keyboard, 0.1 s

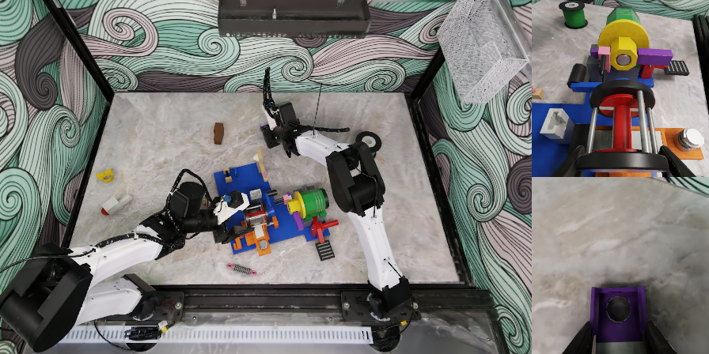R 25 870 652, -31 71 63, 89 -1 45, 43. L -45 779 298, 85 47 23, 28 -4 -96, 64. Camera 890, 1 88 48, 100 -1 0

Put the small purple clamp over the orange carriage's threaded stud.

R> x43 L> f1 s1 x41
